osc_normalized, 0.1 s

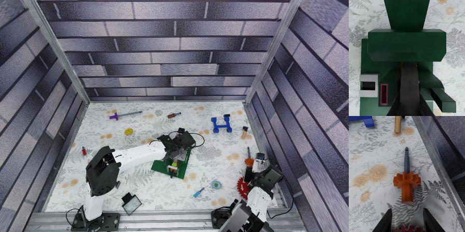R 209 -441 62, 70 -23 -67, -26 -96 6, 45. L 293 -60 105, 44 -12 -89, -30 -95 -2, 20. Camera -115 -36 903, 63 -1 -78, -2 -100 0

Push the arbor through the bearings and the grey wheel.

[0.006, -0.006, -0.002, -0.005, -0.006, -0.004, 0.06, 0.000, 0.000, 0.000, 0.000, 0.000, 0.000, 1.00]
